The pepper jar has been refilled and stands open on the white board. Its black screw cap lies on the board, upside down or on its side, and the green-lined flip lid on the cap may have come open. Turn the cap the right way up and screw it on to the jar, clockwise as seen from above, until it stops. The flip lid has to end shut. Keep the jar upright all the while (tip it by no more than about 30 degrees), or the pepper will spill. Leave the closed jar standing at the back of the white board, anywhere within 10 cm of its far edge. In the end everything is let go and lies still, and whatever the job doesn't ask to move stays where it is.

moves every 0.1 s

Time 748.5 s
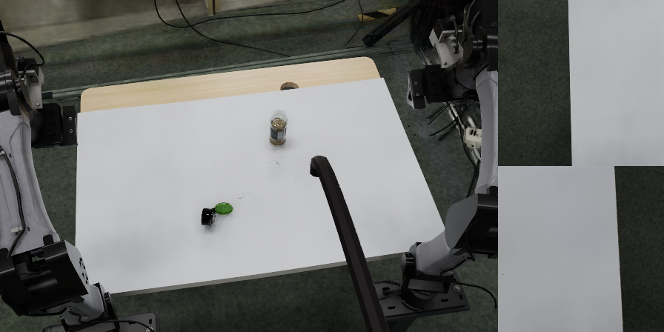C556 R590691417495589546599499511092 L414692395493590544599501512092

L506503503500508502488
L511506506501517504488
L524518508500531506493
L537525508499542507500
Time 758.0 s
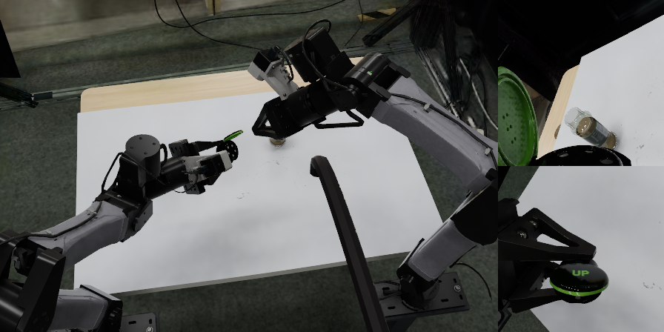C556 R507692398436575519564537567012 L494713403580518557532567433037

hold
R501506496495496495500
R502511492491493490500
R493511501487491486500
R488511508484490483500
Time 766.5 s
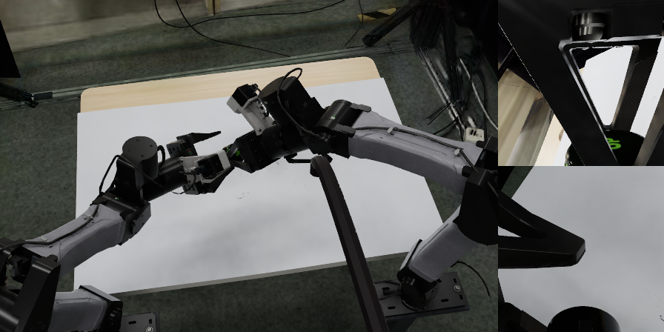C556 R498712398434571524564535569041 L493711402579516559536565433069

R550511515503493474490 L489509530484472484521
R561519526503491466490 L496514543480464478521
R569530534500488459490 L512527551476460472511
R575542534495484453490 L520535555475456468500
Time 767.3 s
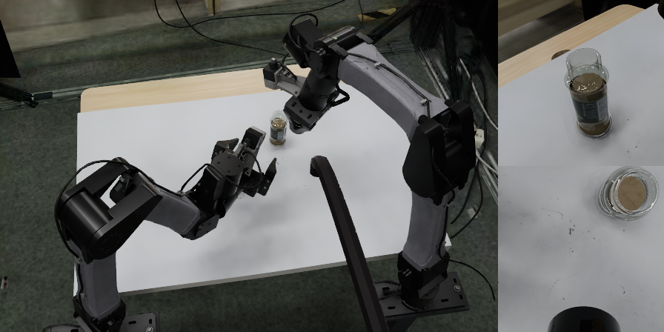C556 R534722426488598514561496579041 L510738421539528588589513456089

R551517504483489479490 L519527518497476482500
R533514501487494488490 L518522510498486491500
R519509494490497493490 L508512506500492495500
R511506490492497495490 L503507506501494497500
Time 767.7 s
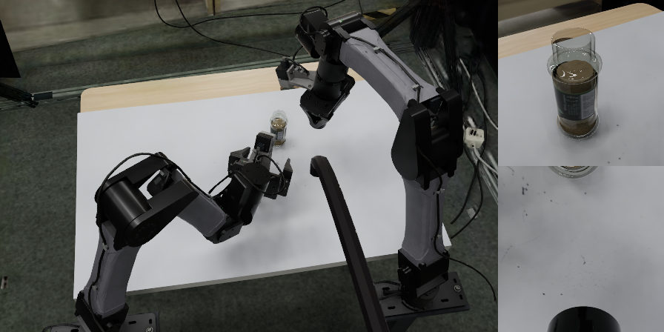C556 R543725431498600508558495582041 L516745423531528591594503467089

R509506488492498496490 L500504506501495498500
R509507487493498496490 L500504505501496499500
R509507488493499496490 L500505505501497500500
R508507488493499496490 L500505504501497500500
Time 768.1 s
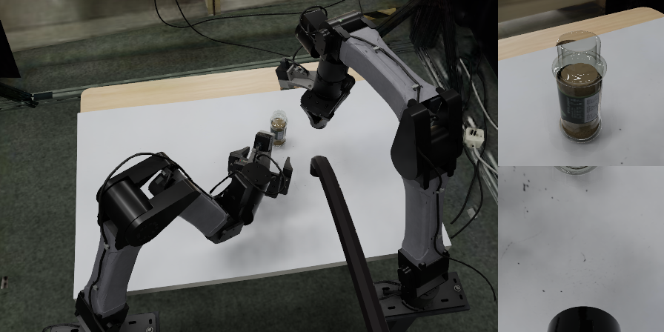C556 R543724430498600506557496582041 L516745424529527592595502469089

R507507489493499497490 L500505503
R505506491495499497490 L500502502
R504504494496500498490
R503503496
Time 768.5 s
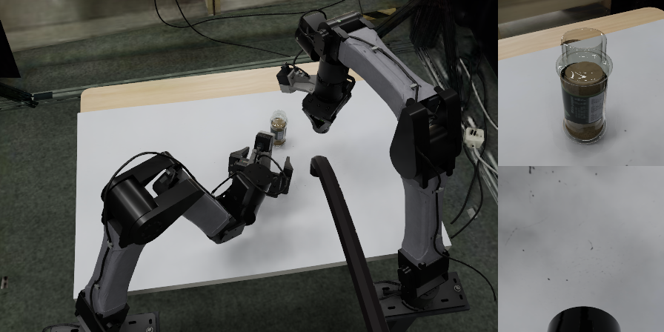C556 R544725428501600502556498583041 L515745425528526593596503471089

R502503498
R501502499
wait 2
L504494505505501498500
L508486510510503495500
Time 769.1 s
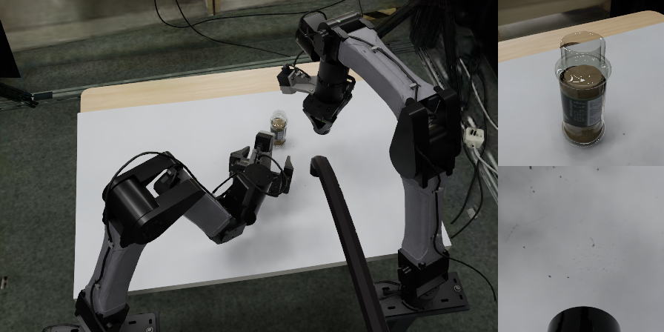C556 R545726428501600501556498583041 L516745425528524593596501471089

L511487519515503494500
L512488527519503494500
L512496532519502496500
L508501536518501497500
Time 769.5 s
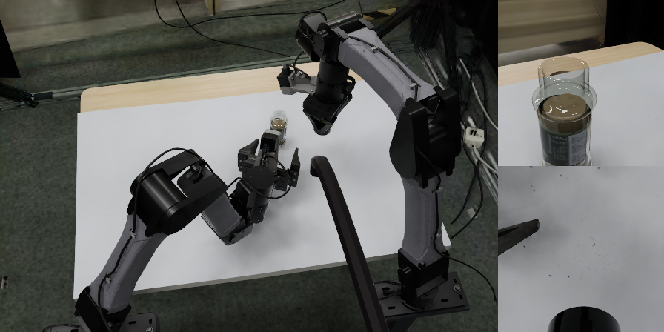C556 R545726428501600501556499583041 L521747432529509595596499470089

L506502533514501499500
L505502529511502500500
L505500525508502500500
L504502523507502501500
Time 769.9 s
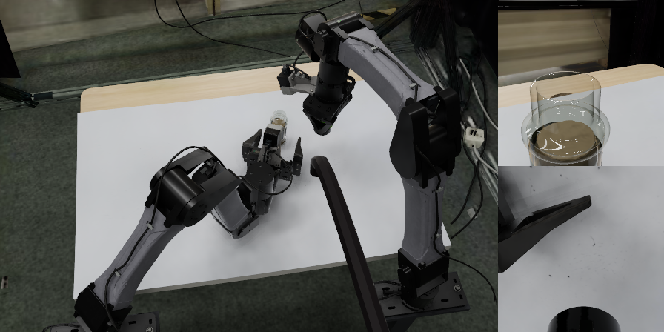C556 R545726428501600501556499583041 L523749442528499596596498472089

L502504518504501502500
L500506514502501503500
L498505509501501504500
L498503506501502504500
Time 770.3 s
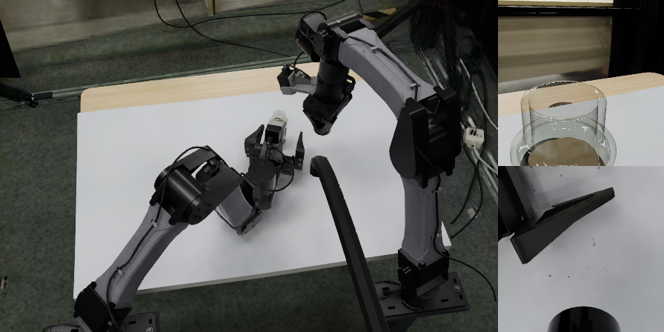C556 R545726428501600501556499583041 L524750445527496596596498473089

L497504505501502504500
L497504504500502504500
L497504504500502504500
L498504504500502504500
L498503503500502504500
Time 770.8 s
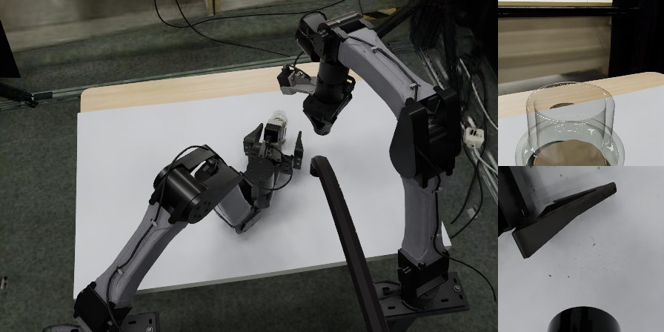C556 R545726428501600501556499583041 L524750446528496596596499472089

L499503501500501503500
L501503499
L501503499
L500503499
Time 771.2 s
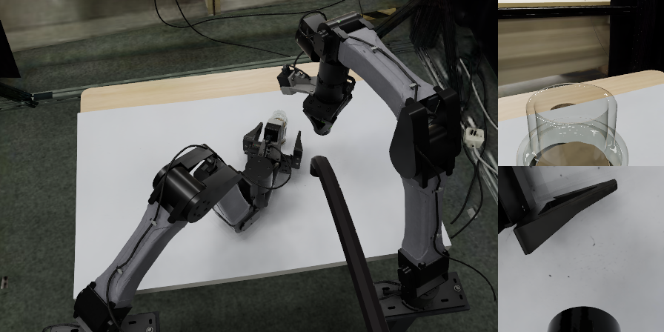C556 R545726428501600501556499583041 L524750446529496596596501471089

L500503499
L500502499
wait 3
L500501499500500500460
L500502499500500500460
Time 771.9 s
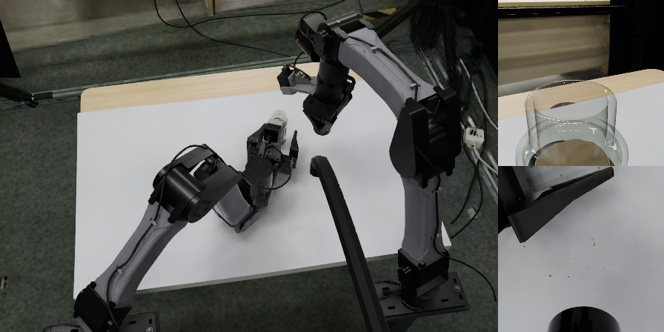C556 R545726428501600501556499583041 L524751446529496596596501471061

L500501500500500500460
L500501500500500500460
L500500500500500500460
L500500500500500500460
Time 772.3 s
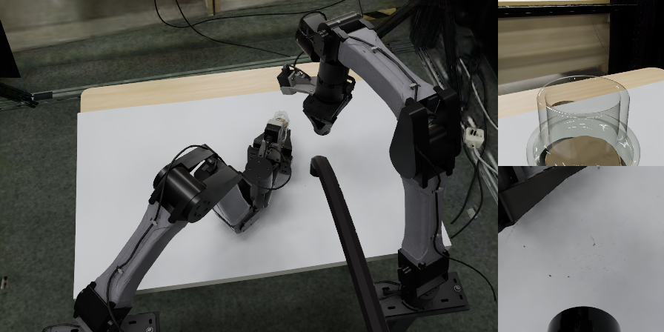C556 R545726428501600501556499583041 L524751446529497596596501471041

L500499500500500500460
hold
R498501501 L497500500499497501490
R497501502500501500490 L495500500498494502490
R492503504 L499497493498488502490
R488503505 L502495488498483503490
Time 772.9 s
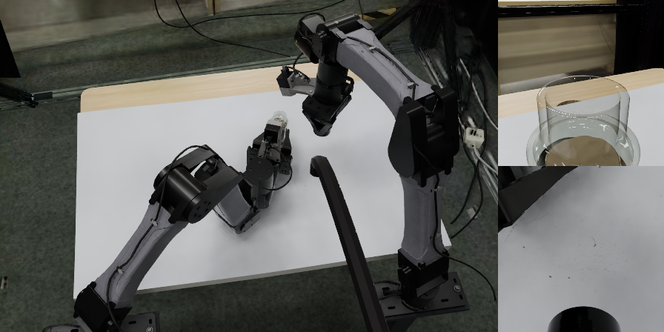C556 R545728428502600499556500583041 L523751446525497597597501476041

R483502508 L514495478499482503490
R478498511503501502490 L524495473499483502490
R476496512503500502490 L525496476500487500490
R477496511503500502490 L521497482501491498490
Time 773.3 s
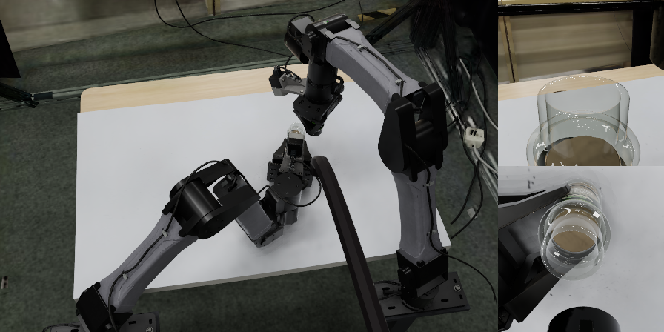C556 R540730431503600499557499582041 L533751436515498599599503485041

R482496508503500502490 L511499492501494499490
R486495504 L506499497501497499490
R489493503 L501499501
R491492503503499501490
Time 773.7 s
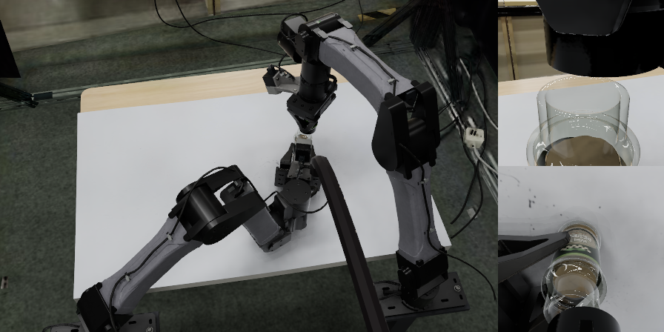C556 R538731432502600499557499582041 L535751434514497599599502486041

R493492501 L499499502
R493492501 L500499502
R493492501
R493492501
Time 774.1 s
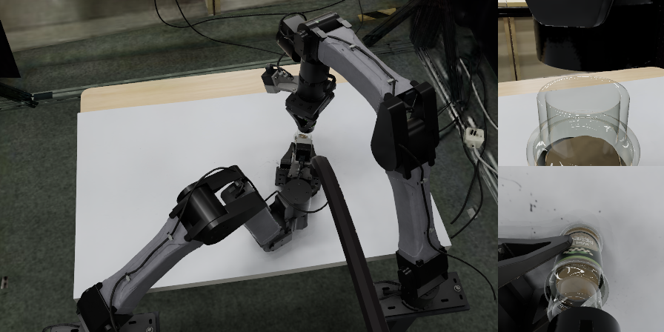C556 R537730433502600501556499583041 L535751435513496599599502487041

R495494500
R498497499
hold
hold
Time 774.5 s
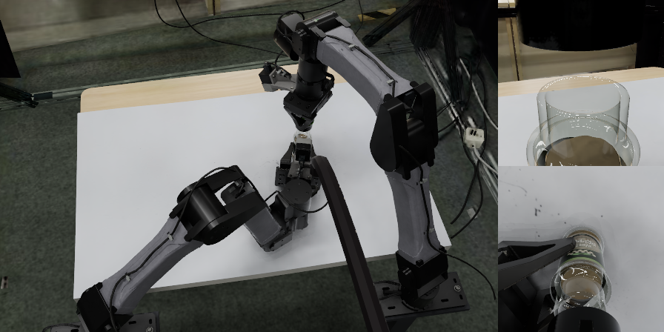C556 R536729433501600501556498583041 L535751435512496599599502488041

hold
hold
hold
R500501501500485500490
R500501501500470500490
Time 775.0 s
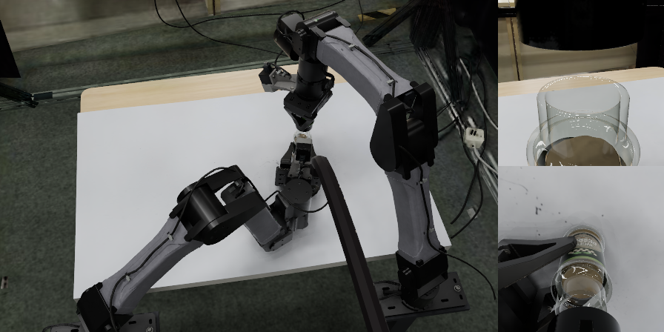C556 R536729433501600501552498585041 L535751435512496599599502488041

R500502501500450500490
R500503501500437500490
R499505503500428500490
R499506504501423500490
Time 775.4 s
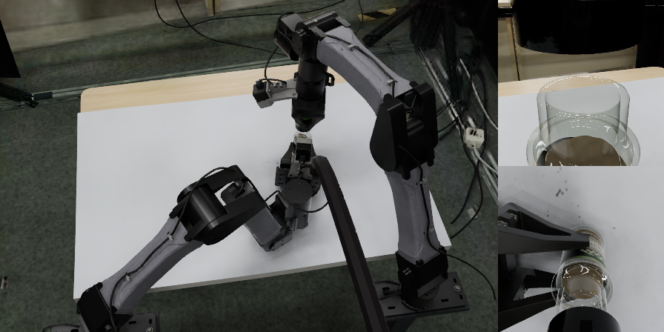C556 R536730433500600501500499600041 L535751435512496599599502488041

R498509505502436500490
R497512506502450501490
R497518507503471501490
R497522507503486502490
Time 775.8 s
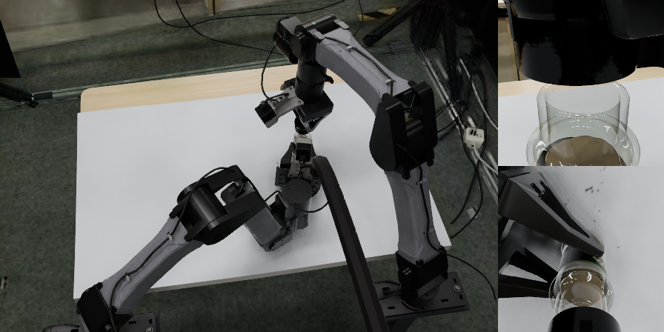C556 R536732434500600500457500591041 L535751435512496599599502488041

R498523506502494502490
R498520505503497502490
R499515503502497502490
R501512500501498501490
